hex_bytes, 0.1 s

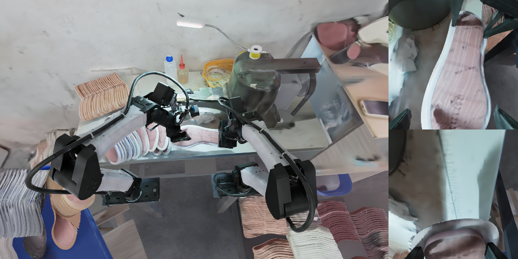R 109 754 383, -27 94 22, -7 22 -97, 59. L -34 687 390, 59 80 10, 17 0 -98, 82. Camera 838, 0 87 49, 100 0 0

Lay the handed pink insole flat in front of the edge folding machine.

87C81384781D8228597FA7C37C07DB82A80877B1A2
